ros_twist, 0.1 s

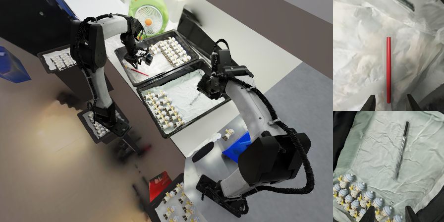R 330 -28 168, 27 33 -91, 8 -94 -32, 36. L 339 378 95, 0 -12 -99, -99 -12 1, 35. Camera -84 -90 721, 38 24 -90, 54 -84 0

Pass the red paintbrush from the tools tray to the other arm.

right_twist: {linear: {x: 0.000, y: 0.000, z: 0.000}, angular: {x: 0.00, y: 0.00, z: 0.00}}
right_gripper: {position: 0.036}
left_twist: {linear: {x: 0.006, y: -0.002, z: -0.077}, angular: {x: 0.01, y: -0.01, z: -0.02}}
left_gripper: {position: 0.036}
